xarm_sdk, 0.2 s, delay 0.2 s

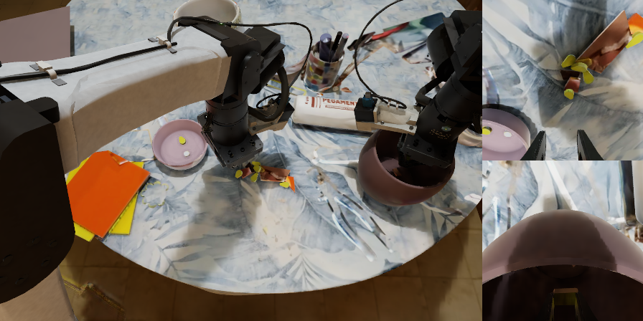R 309 -262 91, -1 -1 -100, 90 -43 0, 19. L 314 39 70, 1 0 -100, -84 -54 -1, 29. Camera 54 6 556, 46 3 -89, 3 -100 -1
right.set_servo_cartesian([309.1, -262.3, 90.7, -179.7, 0.7, 64.3])
right.set_gripper_position(177)
left.set_servo_cartesian([313.5, 38.8, 70.3, -179.7, -0.1, -57.6])
left.set_gripper_position(268)

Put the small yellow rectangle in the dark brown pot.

right.set_servo_cartesian([309.5, -263.2, 69.3, -179.4, 0.8, 64.6])
right.set_gripper_position(0)
left.set_servo_cartesian([310.7, 33.7, 47.0, -180.9, 1.2, -67.8])
left.set_gripper_position(264)
